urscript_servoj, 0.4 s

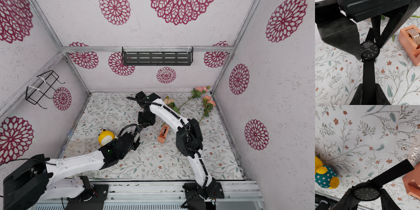R joints 39 127 120 -74 -12 40, 339 20 129, 1 25 -97, 1 -97 -25, 42. L joints -52 79 32 13 -26 5, 282 61 116, 81 -32 -50, -51 -80 -32, 17. Camera -61 -60 797, 64 -1 -77, -1 -100 0
servoj([0.6778, 2.2179, 2.1018, -1.2920, -0.2114, 0.6955]) # right
rq_move(136) # right
servoj([-0.8997, 1.3726, 0.5519, 0.2272, -0.4520, 0.0820]) # left
rq_move(205) # left

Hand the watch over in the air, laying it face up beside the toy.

servoj([0.6766, 2.2137, 2.0911, -1.2788, -0.2165, 0.6960]) # right
rq_move(84) # right
servoj([-0.8998, 1.3756, 0.5493, 0.2327, -0.4518, 0.0820]) # left
rq_move(255) # left
